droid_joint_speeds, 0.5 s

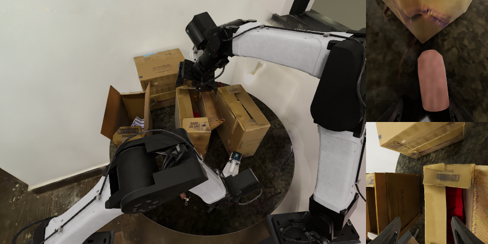R joints 32 116 104 -48 -6 38, 422 -24 270, 36 36 -86, -1 -92 -39, 69. L joints -76 140 76 5 -28 -39, 194 -150 14, 56 -32 -77, -50 -86 -1, 61. Camera -76 36 678, 64 -6 -76, -9 -100 0

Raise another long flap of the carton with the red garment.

[0.02, 0.03, -0.33, 0.38, -0.01, 0.02, 0.26, 0.00, 0.08, 0.15, 0.01, -0.18, -0.06, 0.35]
